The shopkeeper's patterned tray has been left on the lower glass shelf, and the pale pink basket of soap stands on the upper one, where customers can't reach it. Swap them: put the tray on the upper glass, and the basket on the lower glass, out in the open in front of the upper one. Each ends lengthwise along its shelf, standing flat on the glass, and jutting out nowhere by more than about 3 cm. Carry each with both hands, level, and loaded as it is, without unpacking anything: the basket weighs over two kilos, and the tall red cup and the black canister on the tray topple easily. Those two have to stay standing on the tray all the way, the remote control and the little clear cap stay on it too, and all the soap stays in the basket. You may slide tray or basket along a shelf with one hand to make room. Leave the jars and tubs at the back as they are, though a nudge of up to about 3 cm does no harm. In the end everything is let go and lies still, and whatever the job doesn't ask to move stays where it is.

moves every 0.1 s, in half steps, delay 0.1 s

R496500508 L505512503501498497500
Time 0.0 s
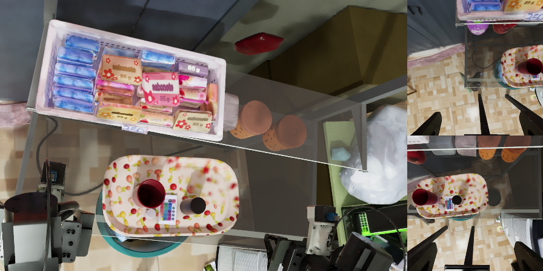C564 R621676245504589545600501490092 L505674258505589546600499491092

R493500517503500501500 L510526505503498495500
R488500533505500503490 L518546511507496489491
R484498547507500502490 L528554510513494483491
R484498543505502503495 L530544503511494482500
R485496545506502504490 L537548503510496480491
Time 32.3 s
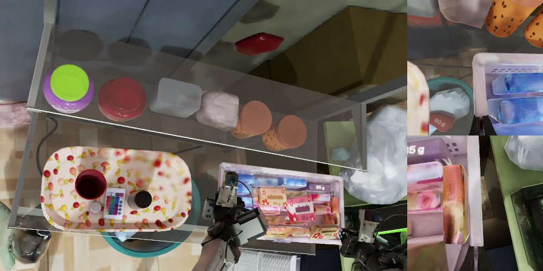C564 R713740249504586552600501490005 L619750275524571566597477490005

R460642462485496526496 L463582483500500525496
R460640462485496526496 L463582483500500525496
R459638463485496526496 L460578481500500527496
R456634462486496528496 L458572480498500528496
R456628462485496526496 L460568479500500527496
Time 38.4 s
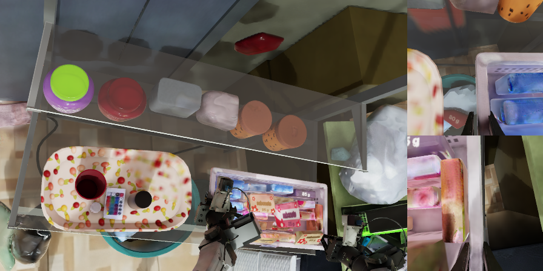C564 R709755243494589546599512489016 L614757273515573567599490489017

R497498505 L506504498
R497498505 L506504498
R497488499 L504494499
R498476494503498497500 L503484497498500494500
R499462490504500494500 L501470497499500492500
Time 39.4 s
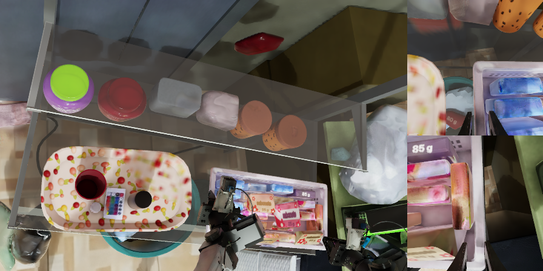C564 R709747241499588547599508489022 L614748273519570569598485488021

R493378483510466465500 L440366496504498494500
R482386485509460463500 L423378502504498494500
R465410488508460466500 L411412504
R452434495507462470500 L409442504
R444450497508466472500 L410464500497504499500
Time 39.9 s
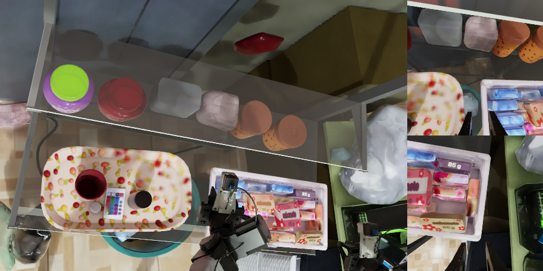C564 R705729239504586551599491508024 L603723273521566573598480490021

R461462502508474479500 L436478498496504499500
R455466504506476481500 L439482499496506495505
R446472509506476481500 L432488499496506493505
R430476512506476479500 L414492501495506491500
R444474516505478482500 L437490499498506492500
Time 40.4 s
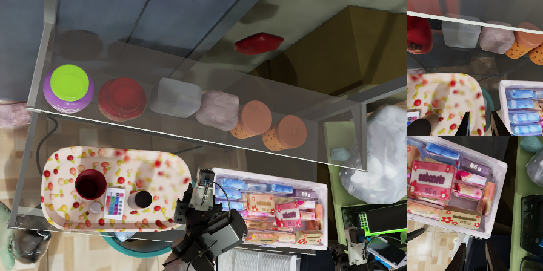C564 R695727237505584554596481521024 L587721274520567571597479492026

R442474515505480484500 L438490497498508492500
R441480513505480484500 L436496496497510490500
R428484511505478484500 L418498499495508491500
R445480512505480484500 L441494498498508492500
R444482510505480484500 L444494495498510492500
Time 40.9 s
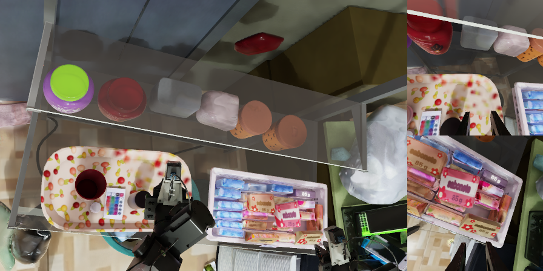C564 R682727239505583556591473532024 L570720276522567571597475493026

R440484511505480484500 L439498494497512490500
R428488511505478484500 L421498496495510491500
R447484511505482484500 L444496495498510492500
R446486509503482484500 L449496493497512490500
R442488508503482484500 L443500491497512490500
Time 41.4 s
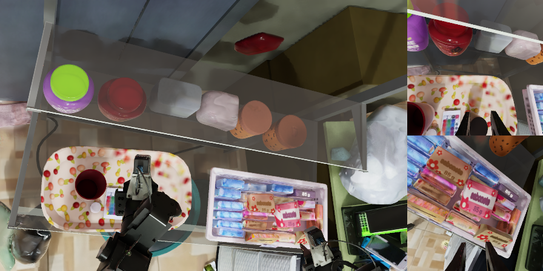C564 R670727240505581558585466541024 L555720278525568569596471494026

R431490508503480482500 L427500494497512490500
R449490506503484484500 L449496493499512490500
R449492506501484485500 L453496492499514490500
R445496505501482483500 L446500490499514490500
R432496505503480482500 L430500493497512490500
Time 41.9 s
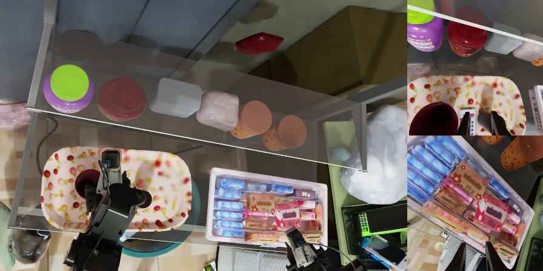C564 R657727242504580560577460549024 L540721280528568568594466495026

R451492503503484484500 L452500488498514492500
R451494503501486485500 L456500487499516490500
R445498505501484483500 L448498489499516490500
R434498504501482483500 L434500490498514488500
R453496503501488485500 L457498491501514489500
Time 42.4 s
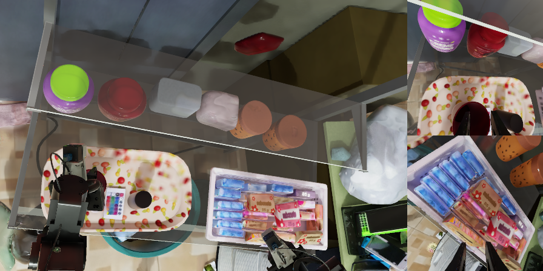C564 R644727243503579561567453558024 L524722281530568566593462496026

R448502502501488485500 L463500495503516489500
R437508501501486483500 L460508498501514489500
R422512500501482483500 L444516501499510490500
R448506500502490487500 L463506502501512491500
R451512497502492487500 L474504504506510492505
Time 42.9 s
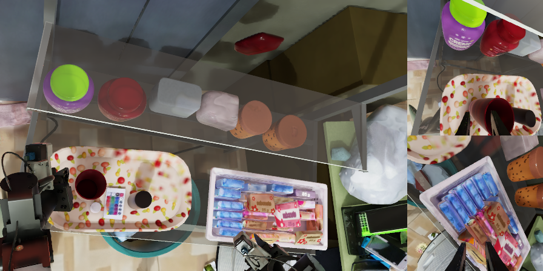C564 R629729244501578563553446566024 L510725280533568565591458497026

R444518497501490485500 L477510505508510491505
R429524496501486485500 L470520505507506489500
R451518497502492487500 L479520500505506490500
R454522496502494487505 L490528495506504492500
R448526496501494485505 L495540491506502492500
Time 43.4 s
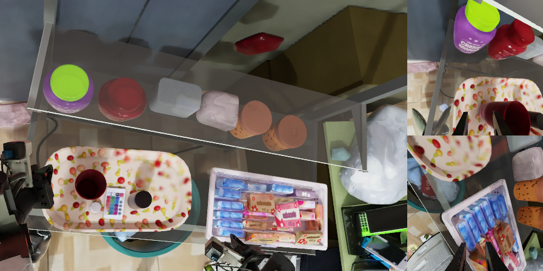C564 R615733243499577564539441571026 L503728282535565568590456496030

R437532493501490485500 L493556483501500489500
R458524495500496487500 L498550482496500489500
R461524496502498487500 L501548483498500488500
R453526498503496484500 L499548485501498489500
R441536494501492485500 L496558482498496488500
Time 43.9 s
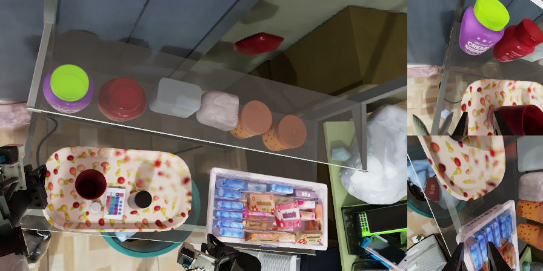C564 R601739243496576565525437574029 L499735283533561572590457496030

R464530493500498487500 L500550481496496489500
R464532493499500485500 L501548483498496488500
R454532496503496484500 L499550484500496487500
R444536495503492482500 L496560480498494486500
R467530494501498485500 L501552479495496485500
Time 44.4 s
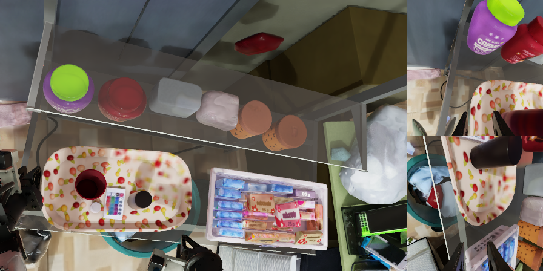C564 R587746242493576565510436576029 L497744283530558575590456498030

R479530499499502485500 L506548481493498485500
R482530502498504486500 L510546484494500487500
R482532502495502485500 L511548482494500487500
R482520510500502487500 L510544480493500485500
R480504521506502492500 L511536482494502487500
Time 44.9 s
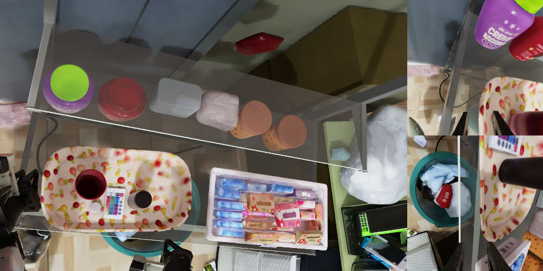C564 R580756239497580560500440580029 L496753282530558576588453501030

R481492525507504496500 L510526484494502489500
R485490526505504496500 L512522486494502489500
R490492526505504496500 L513520487494504489500
R492496526503504497500 L515522487494504489500
R493498523503504495500 L516520491494504489500
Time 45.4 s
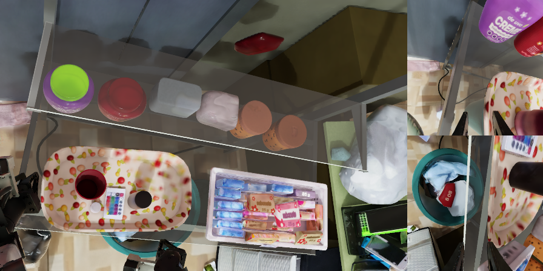C564 R579759239501582557497443582029 L496758281531560574587451503030

R490498526503504497500 L515518493495504491500
R490494526504504499500 L513512496497504490500
R492488526506504498500 L512506498499504492500
R492484526508504499500 L511500501502504493500
R491484524508502499500 L511498501502504493500
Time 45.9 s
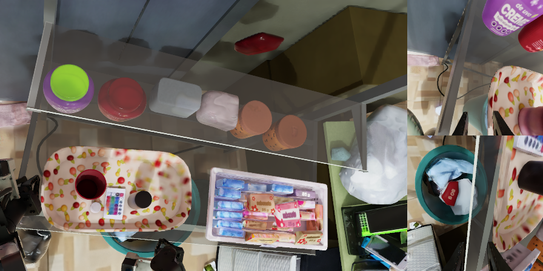C564 R579762239503584555496445584029 L497761279532562572587450505030

R492486521506502500500 L511498501502504493500
R492484521508502499500 L511498501499504492500
R495488516506502500500 L509498501500504494500
R497492509 L507498502
R497496505 L504500499
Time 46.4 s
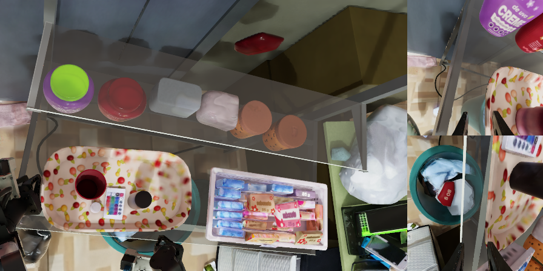C564 R578760241504582557496443582029 L497760280534561572586448503030

R497498503
hold
hold
hold
hold
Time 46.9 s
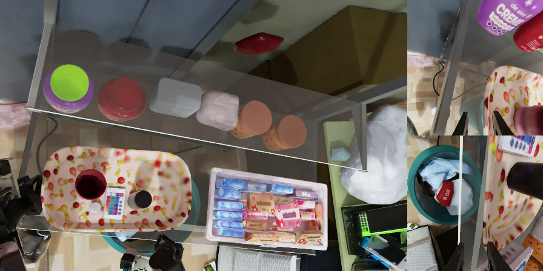C564 R578760242504582557496443582029 L498760280535561571585447503030

R498502513500502500500 L506502500500502500500
R497504524500506500500 L515504501500504500500
R498508532500506500500 L521512501497506499500
R502512531497508499500 L525516500497506499500
R507518523494508496500 L521520501496506499500
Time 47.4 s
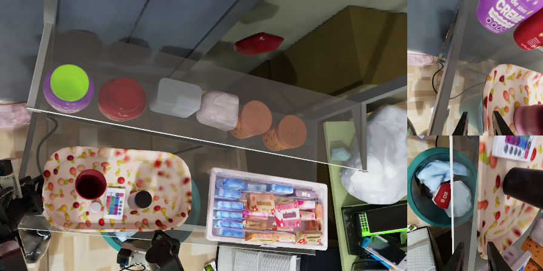C564 R576761245504582557497443582029 L500762279537561570585447502030

R510522518492508496500 L520520502496506499500
R513522513492506496500 L514518504
R514522510492506496500 L513518500496504499500
R514520510494506496493 L513520500496504499492
R511522509492506496493 L513520502496504499492
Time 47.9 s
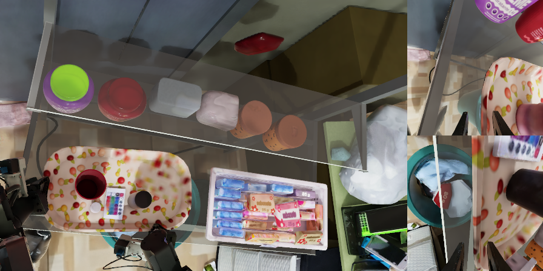C564 R576765249508584554498446584027 L503766279540563567584446502028

R513514506495504497489 L510516499497502499488
R512508505497504499492 L508508498498502501492
R513504500 L504502501
R513504500
R511502501
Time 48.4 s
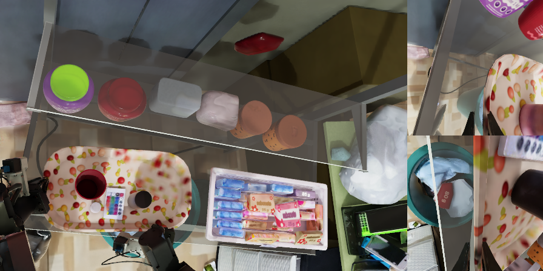C564 R576767250509585552498448585015 L504768279541564565583445502015

R513502500
R508502499497502499485 L502500499500500500485
R506502498497500499485 L500500500500500500485
hold
L497502497
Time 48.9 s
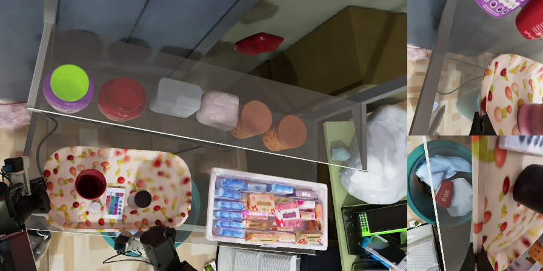C564 R577767250510585552498448585005 L504768280542564565583445500005

L497502497
R504494499 L497494497
R503486497 L497486497
R503470495 L496470495
R503456495 L497452497
R502450499 L497446499
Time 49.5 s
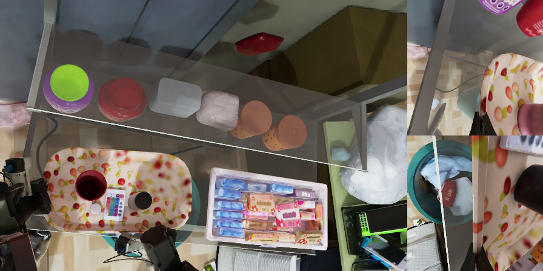C564 R577766248510587548498451587004 L505767278542566563584446501005

R501452508508502499497 L496444506508498499497
R499462511508500499497 L494456508508498499497
R499472511508500499497 L494466508508498499497
R499478511508500499497 L494472506508498498497
R499478511508500499497 L494472506508496498497
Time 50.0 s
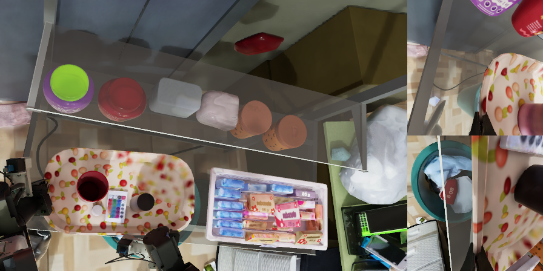C564 R577762247510587548499452588004 L505763278542566562584446501005

R499478511508500499497 L494472506508498498497
R499478511508500499497 L496472506508498498497
R499482509508500499497 L494476506506498498497
R500488506506500498497 L495486504
R501494504 L496494501
L496500499
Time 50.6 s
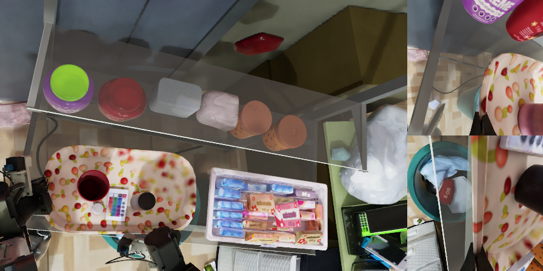C564 R577760249509586550499450587004 L505760279542564564584446499005

hold
hold
hold
hold
hold
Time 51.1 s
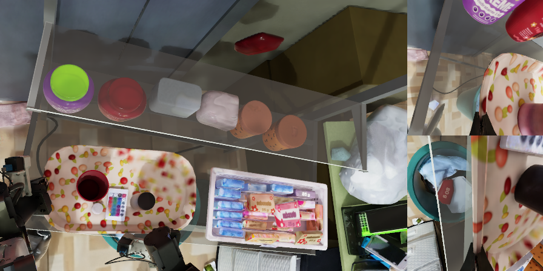C564 R577760249510586550499450586004 L505760279542564564584446499005

R501488497 L499490498
R501476496 L499478498
R499450492502504499497 L499448498
R496430489503506501497 L497426499502502499497
R496404487503508501497 L496396501
R494386489505510503497 L497376509506506500497
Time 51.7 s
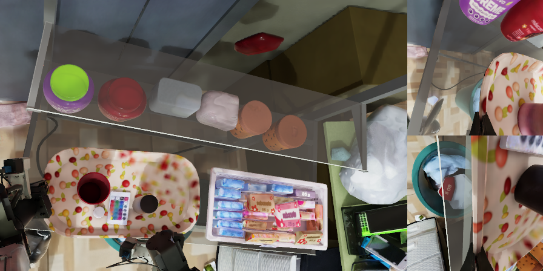C564 R577751246510587548498452588004 L505752276542566562584445501005

R491372492509512501497 L499358517511506501497
R490368495509514503497 L499350521513508502497
R489368493508514504497 L498352520511508503497
R489370493508514504497 L498352520511508503497
R493374511508514504497 L502356537511508503497
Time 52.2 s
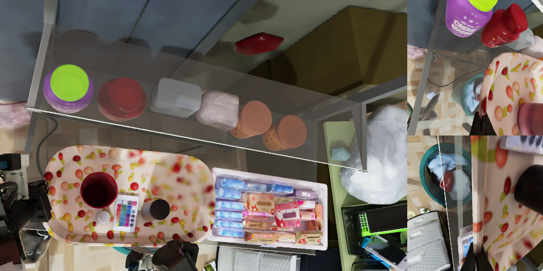C564 R576724241513587548501452588004 L505726274545566559583445498005

R499378530508514504497 L507360554511508503497
R505410553505512503497 L513394578509506503497
R510444570503508503497 L516434589507502502497
R514474575496506501497 L521472592
R517494579492506502497 L522496594
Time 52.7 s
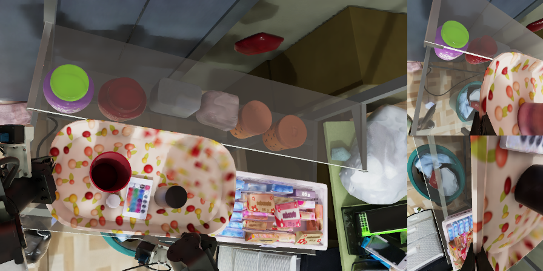C564 R577702249515584552504447584004 L507702285548562562583445491004

R518502587495504504497 L522502600
R517512591495504504497 L523506602
R510512564495504504497 L515508573
R513514565497504503497 L516508575
R514514575 L519506584
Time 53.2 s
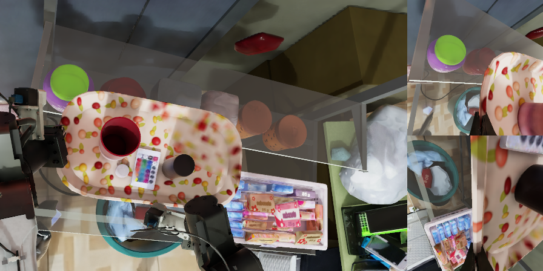C564 R580701264515585551505448585004 L510702300548563561583445492004

R519514593 L524508601
R515516567497504503497 L520514574
R515518567 L520512575
R516514577 L523508585
R520516594 L526510601
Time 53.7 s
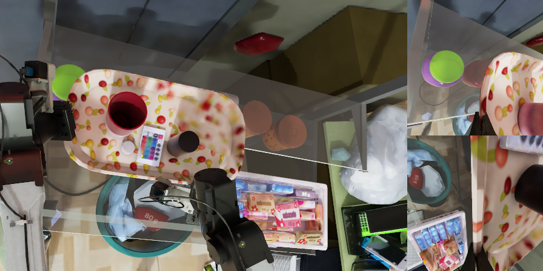C564 R582701277515584552505447585004 L513702313549563561583445491004

R515522567495502504497 L519518572
R515524567495502504497 L519520572
R516522570495502504497 L520514575
R518520576 L525514582
R517524560495502504497 L523522566
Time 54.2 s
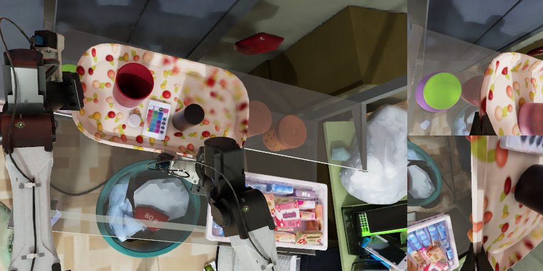C564 R585701292515584552505447584004 L516702328548562561583445491004

R515534548495504504497 L521532552
R512538538495502504497 L518534543
R511540534495502504497 L515536539
R510540532495502504497 L514534537
R508536531 L515530533
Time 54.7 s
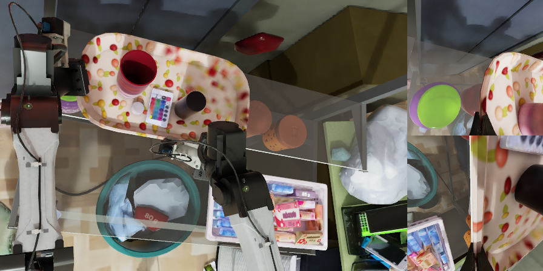C564 R587704298516584551505447585004 L518705335549563561583445491004

R508530525 L513524527
R506532519 L512524524
R507534517 L514526523
R507538517 L513532521499498503497
R507544510495504504497 L514538518
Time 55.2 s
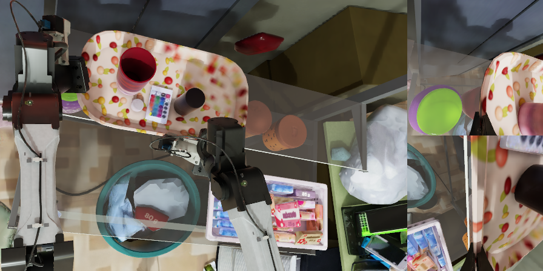C564 R587706301515584552505447585004 L518707337548563561583445491004

R507544508493504504497 L514540517
R506544506493504504497 L515540514
R508542506493504504497 L515538514
R508540504493504504497 L515538514
R508540504493504504497 L514538512
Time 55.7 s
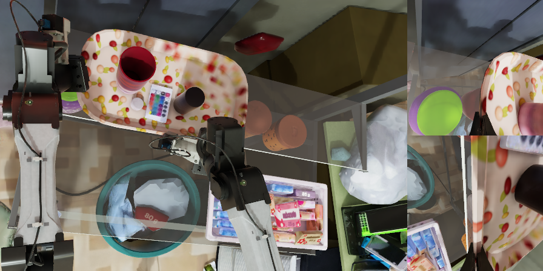C564 R587706301516584552504446584004 L518707337548562562583445491004

R506538504493504504497 L512532511
R499530504496502506497 L505520509
R497518503497502505497 L500504506
R496514499 L501506504
R497512499 L501506502
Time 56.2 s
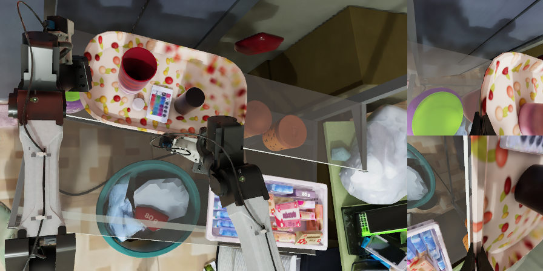C564 R588710302516584551505448585004 L519711339548564560583446491004

R497512499 L503504501
R497512497 L501504502
R497510497 L500504500
R497508497 L500504500
R497508497 L502506499
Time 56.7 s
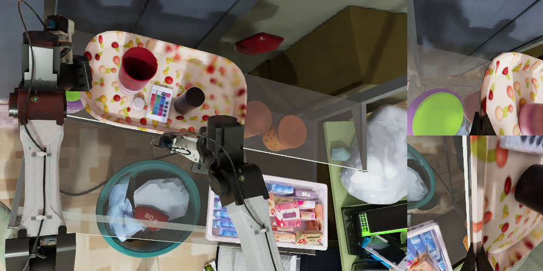C564 R588710302515585551506448585004 L519711339547564561584446491004

R497508497 L502504499
R497508497 L500506500
R497506497 L500506500
R497506497 L500504500
R497506499 L500504500
R497506499 L500504500
R497506499 L501504497
R497504499 L501504497
R497504499 L501504497
R498504501 L499504498
R498504501 L499504498
R498504501 L499504498
L499504498
L499504498
R498502501500500500514 L499504498499500498514
R500502500500500500507 L499504498499500498506
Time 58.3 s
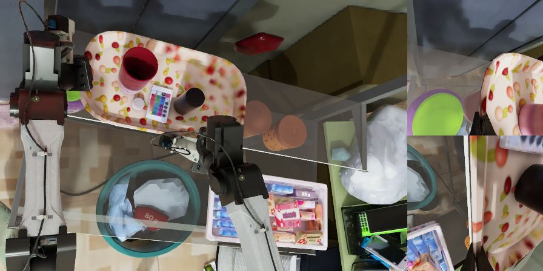C564 R588711302515585550508448585006 L519711339547564561584446493006

hold
R499484498503490495500 L501492497509510510500
R501484496500486494500 L499492498510512511500
R501486496500486494500 L499492498510512511500
R499486496500488494500 L499492498510512511500
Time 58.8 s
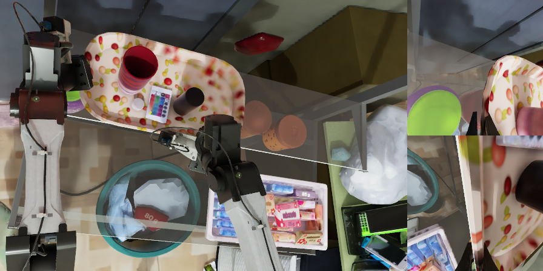C564 R588713303516586549513449585011 L520712339547564560581442498009

R500480494502490493500 L497486499509510510500
R501474491503492497500 L495482497509506508500
R500468487506494498500 L489472499508502504505
R499460485506496500500 L485464501509500503505
R499452484509498501507 L480456502509498503507
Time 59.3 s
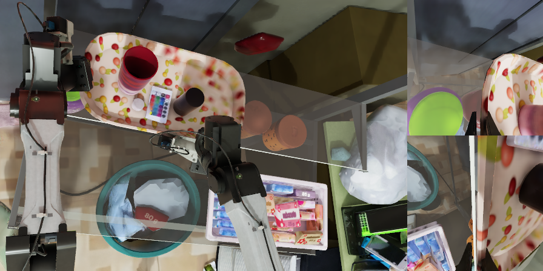C564 R589713302516586549508450586011 L520712339548564560583444494012

R499444485511498503507 L473450502512496505500
R498428486518498503512 L470432504516496505510
R498416488520498504509 L470416504519496506508
R498404475522498503523 L469394489523496505523
R500398462523498505520 L467370475525498505520
